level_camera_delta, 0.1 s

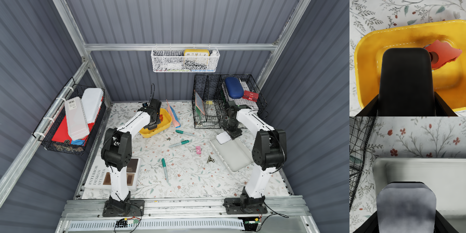R 341 794 498, 16 98 7, 44 -1 -90, 59. L -155 787 584, -19 87 46, 91 -2 41, 62. Camera 895, 0 78 63, 100 0 0

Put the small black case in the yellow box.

R500500500500500500459 L468489512504485503458
